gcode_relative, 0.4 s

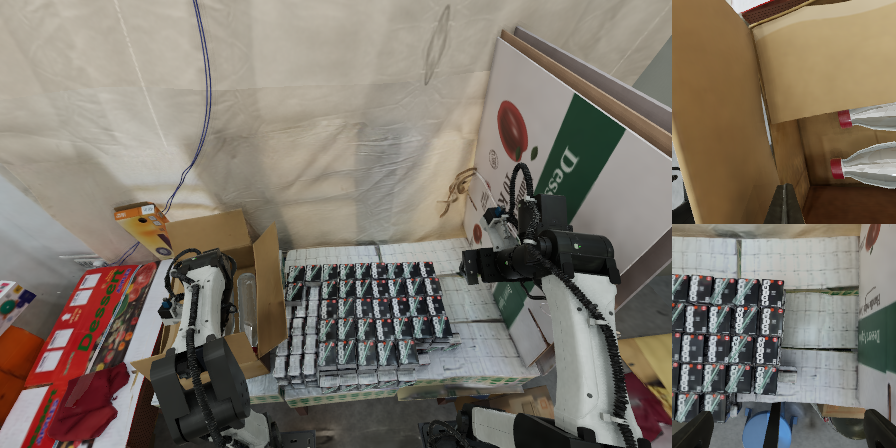R 277 -272 377, 48 1 -88, 2 -100 0, 94. L 218 375 217, -28 38 -88, 95 -3 -31, 0. Camera -50 59 916, 66 -2 -75, -5 -100 -2

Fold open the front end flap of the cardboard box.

T2 G91 G1 X-36.4 Y-6.0 Z3.4 A-0.8 B-3.2 C-6.7 S0.0
